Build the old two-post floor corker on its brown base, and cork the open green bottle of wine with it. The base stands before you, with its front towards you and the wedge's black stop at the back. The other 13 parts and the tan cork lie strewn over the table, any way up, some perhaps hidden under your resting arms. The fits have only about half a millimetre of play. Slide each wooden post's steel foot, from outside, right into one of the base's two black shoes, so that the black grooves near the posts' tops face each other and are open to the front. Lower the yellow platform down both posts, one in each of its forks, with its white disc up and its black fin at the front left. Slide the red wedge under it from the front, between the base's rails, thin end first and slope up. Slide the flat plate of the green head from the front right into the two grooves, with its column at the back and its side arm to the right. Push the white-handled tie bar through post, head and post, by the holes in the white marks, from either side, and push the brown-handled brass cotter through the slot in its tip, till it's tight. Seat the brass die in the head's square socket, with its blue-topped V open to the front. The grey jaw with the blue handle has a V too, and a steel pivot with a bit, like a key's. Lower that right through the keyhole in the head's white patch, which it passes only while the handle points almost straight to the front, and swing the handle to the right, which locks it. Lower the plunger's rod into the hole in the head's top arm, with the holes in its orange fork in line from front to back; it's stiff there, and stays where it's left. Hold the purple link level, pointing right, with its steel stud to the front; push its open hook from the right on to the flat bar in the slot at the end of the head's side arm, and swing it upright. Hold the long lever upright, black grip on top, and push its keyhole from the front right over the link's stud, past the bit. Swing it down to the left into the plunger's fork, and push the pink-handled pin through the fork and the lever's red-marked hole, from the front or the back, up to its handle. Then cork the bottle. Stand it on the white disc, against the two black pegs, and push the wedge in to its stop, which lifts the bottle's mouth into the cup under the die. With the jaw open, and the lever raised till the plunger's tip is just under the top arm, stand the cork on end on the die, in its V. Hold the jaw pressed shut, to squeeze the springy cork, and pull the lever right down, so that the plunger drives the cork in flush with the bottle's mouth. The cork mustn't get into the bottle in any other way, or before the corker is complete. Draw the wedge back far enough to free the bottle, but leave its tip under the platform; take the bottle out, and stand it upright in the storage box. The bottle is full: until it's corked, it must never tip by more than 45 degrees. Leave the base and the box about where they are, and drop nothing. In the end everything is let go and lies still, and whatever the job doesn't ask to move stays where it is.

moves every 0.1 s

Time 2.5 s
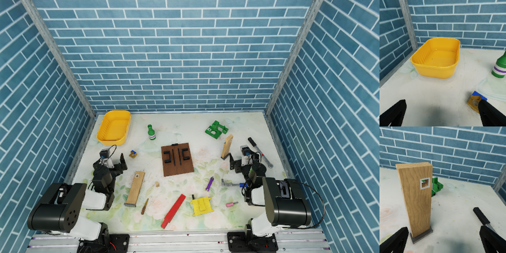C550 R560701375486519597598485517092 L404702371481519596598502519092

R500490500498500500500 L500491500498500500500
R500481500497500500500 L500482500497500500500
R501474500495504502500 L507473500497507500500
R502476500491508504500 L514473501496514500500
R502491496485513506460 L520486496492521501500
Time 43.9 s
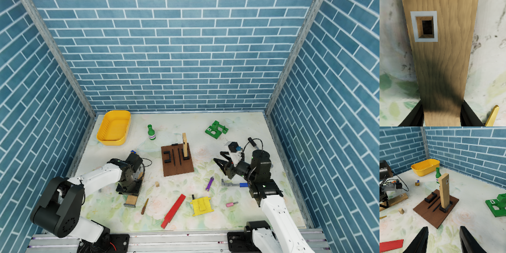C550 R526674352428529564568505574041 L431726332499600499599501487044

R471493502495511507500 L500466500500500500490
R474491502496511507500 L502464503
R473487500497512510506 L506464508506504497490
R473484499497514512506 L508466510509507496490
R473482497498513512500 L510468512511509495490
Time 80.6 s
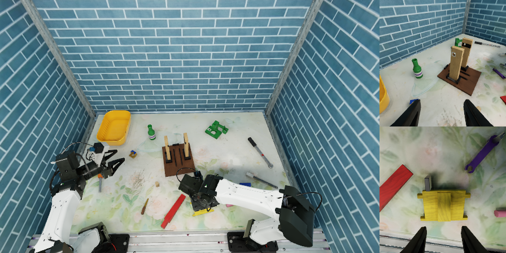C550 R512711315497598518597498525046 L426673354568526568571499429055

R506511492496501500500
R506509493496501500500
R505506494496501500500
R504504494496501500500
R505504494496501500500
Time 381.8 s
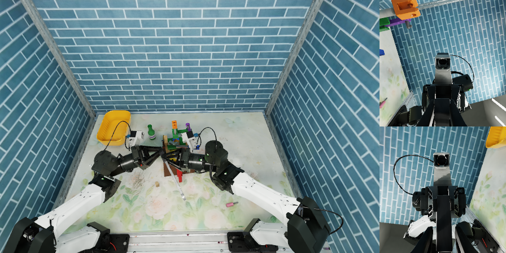C550 R474650336401504517508597524030 L473648345593485533492403477018

hold
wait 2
R505501500
R510500499
R515499498
R518495496
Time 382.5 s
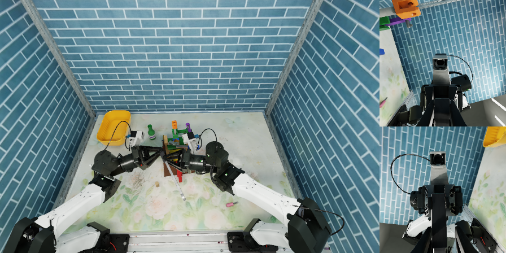C550 R475651336402505517509597523030 L473648345593485533492403477018

R525494495
R528495492
R535490491502498500500
R540486490504498498500
R534486490504497498500
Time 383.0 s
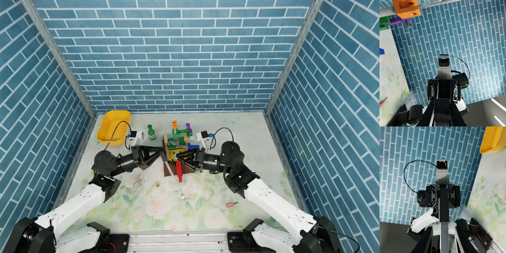C550 R488648336402504521509596525030 L473648345593485533492403477018

R531495494510499495500
R528503499515501492500
R530508504520503490500
R531510505523504489500
R529511504524504488500 L496497507501494501490
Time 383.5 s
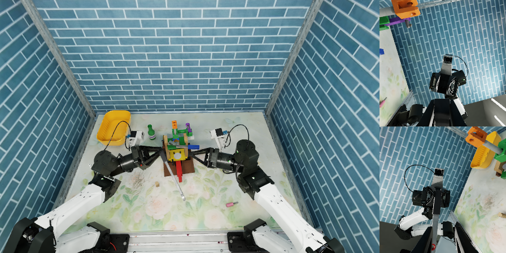C550 R500649339405508529520589542030 L473648344593485533492403477018

R528512503524504487500 L492494514501488503490
R528511504525504487500 L498490524502481507490
R528510505525505488500 L505489533502476511490
R528511506525505488500 L509495535501474515490
R528510506526505488500 L509504535499473519490
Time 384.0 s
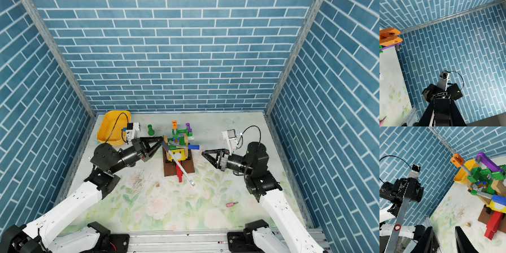C550 R512654344410512542538569561030 L475637350586486549502405470018

R528509507526505488500 L506513533499473523490
R528508507526504488500 L505517530499473525490
R527506507527504488500 L503516526500475527490
R527504506528504487500 L501513522501476528490
R527503504527505487500 L499509520502476529490
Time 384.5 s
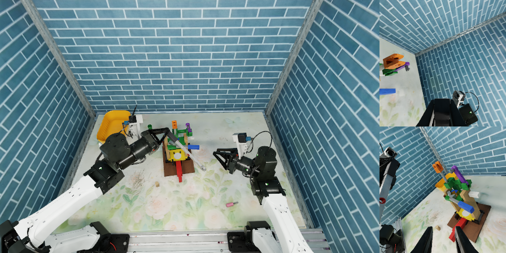C550 R525661349418513555554544571030 L480632356572502569531410471018

R528503504527505487500 L497507518503477529490
R528504503525505487500 L496507518503478530490
R527505503524505486500 L494507518503478531490
R526504501523506485500 L494505517503478531490
R526504500523506485500 L495504516503478531490
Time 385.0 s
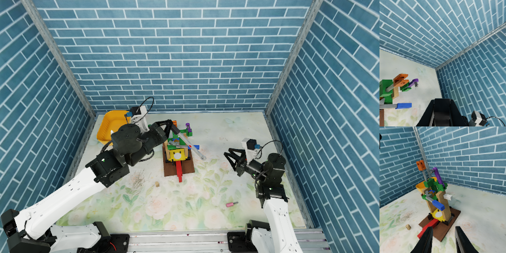C550 R537666353427510568568516571030 L482625360553514584560424475018

R517500498518503489500 L495502516504478530490
R508497497512500493500 L495501516504478530490
R500493496508497496500 L496500516504477530490
R498494496505497498500 L497498516504477529490
R498495497503498499500 L499499514504477529490
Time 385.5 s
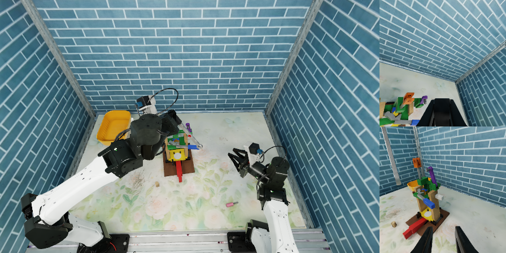C550 R540666353429507570571503571030 L484617364528518594582444486018

R499496497502498499500 L499500513504476530490
R499497497 L501501510504477529490
R500497498 L503502508503478528490
R500498499 L503504507503481526490
L504505506502483524490
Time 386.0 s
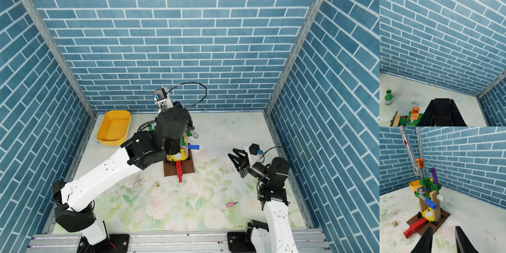C550 R540666352428507569569501572030 L488611367502514599593464503018

L503508511501486520490
L503509516500490517490
L502513517499493514490
L502514516498495512490
L499514516498496510490
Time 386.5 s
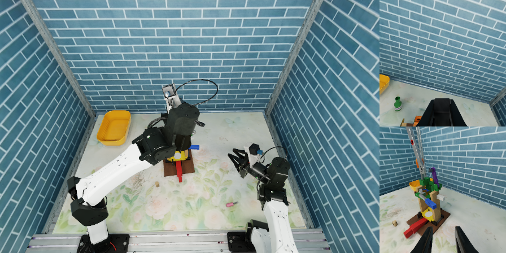C550 R540666352428507569569501572030 L490610371494511599596473509018

L499513516498496508490
L499514515498497508490
L502514516498498507490
L503515516497498507490
L505515514497499507490
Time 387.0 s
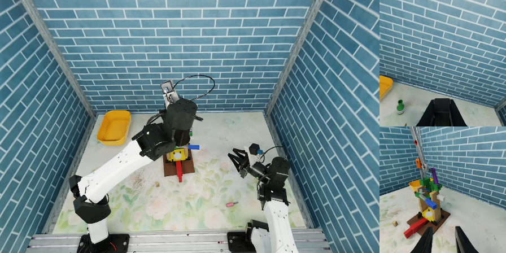C550 R540666352428507569569501572030 L488609375491510599596474512018

L506515511497500507490
L506517508497500507490
L506517507497500507490
L505517507497499507490
L505517507497499507490
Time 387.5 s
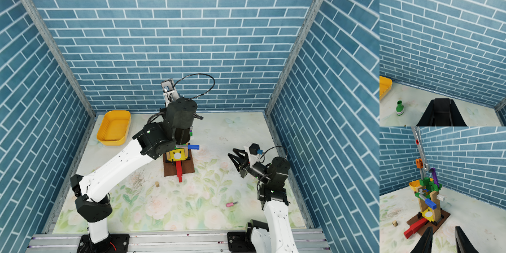C550 R540666352428507569569501572030 L488609375491510599596475512018

L505516507497500507490
L504514505498500505490
L502509503498500504490
L501503500
L500498499
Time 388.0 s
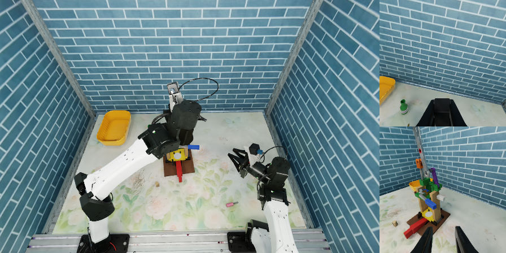C550 R540666352428507569569501572030 L489614377490513599597481513018

L499496499
L498496499
L499496499
L499498499
hold
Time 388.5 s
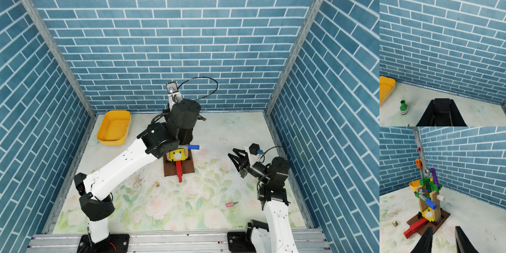C550 R540666352428507569569501572030 L489613377490512599597481512018

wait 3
L500500501
L500500502
L500499504
L499499505
L499500505
L500501505
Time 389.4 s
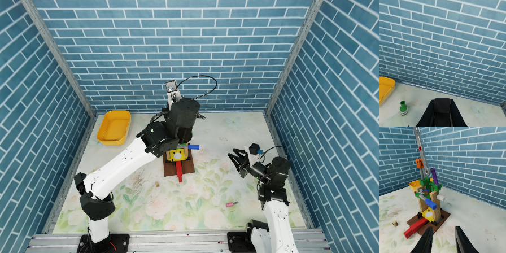C550 R540666352428507569569501572030 L488613378490512599597480513018

L501501504
L501501504
L500501504
L500501504
L500501504
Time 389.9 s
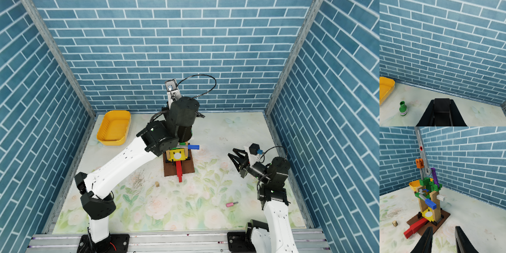C550 R540666352428507569569501572030 L488613379490513599597480513018

L501501504
L501501503
L501501503
L501500502
L501500502
hold
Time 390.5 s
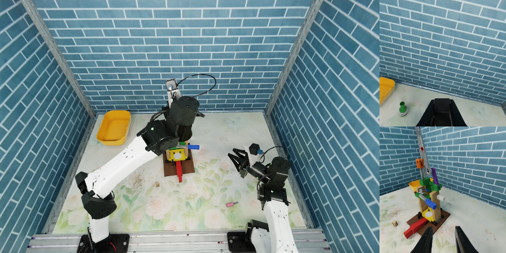C550 R540666352428507569569501572030 L488613380490513599597481513018

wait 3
L500500502
L500500503
L499500505
L499500507
L499500508
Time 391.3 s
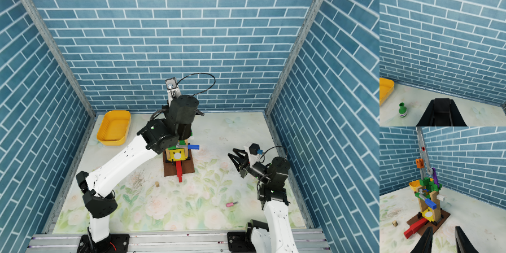C550 R540666352428507569569501572030 L488613381490513599597481513018

L500500508
L499500508
L499500508
L499500505
L500501503
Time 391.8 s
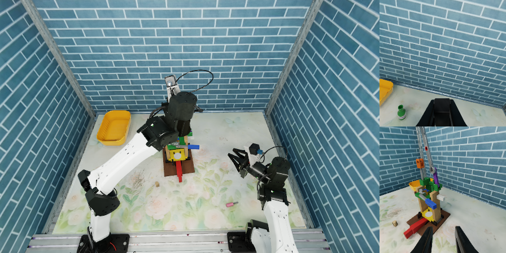C550 R540666352428507569569501572030 L488613384490513599597480512018

hold
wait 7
L495501500501500494490
L490501499503501488490
L485503497503501485490
L483504495502501484490
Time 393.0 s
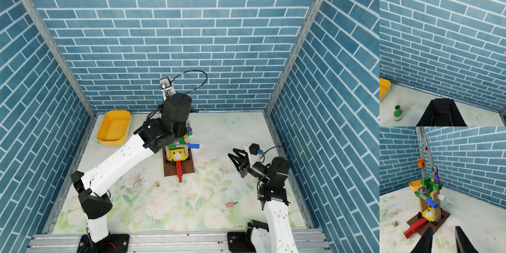C550 R540666352428507569569501572030 L484613384490511599595473513018

L484505496501501484490
L484505496501502484490
L483507496502502484490
L483507496502502484490
L484508496502501483490
